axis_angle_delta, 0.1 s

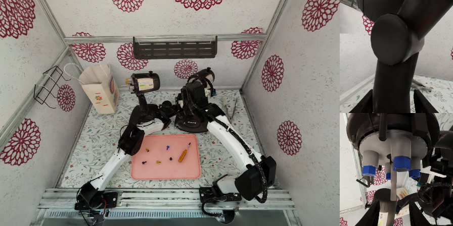R 394 -162 337, 91 15 -39, -38 -14 -92, 40. L 495 -234 152, 32 -92 21, -94 -34 -2, 53. Camera -159 -76 894, 61 0 -79, -5 -100 -3

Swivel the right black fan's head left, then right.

right position: 0.1 -0.5 0.1; rotation: -0.77 0.49 0.42 2.0; gripper: 4.0
left position: 0.0 1.4 -0.6; rotation: 0.38 0.85 0.37 1.7; gripper: 1.2
